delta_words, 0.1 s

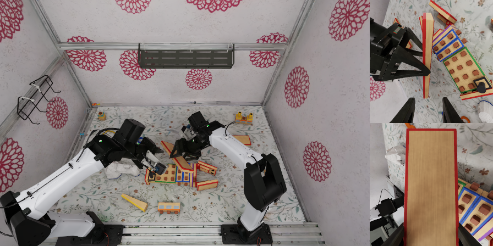R -39 725 405, -67 74 -8, 73 67 15, 63. L -113 651 369, 55 78 30, -51 60 -61, 36. Camera 890, -1 77 63, 100 1 0

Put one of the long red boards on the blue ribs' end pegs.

R left 11 up 26 near 20 tipaway 3 ccw 6 tipleft 8 close 41 L right 1 down 3 near 1 tipaway 0 close 1
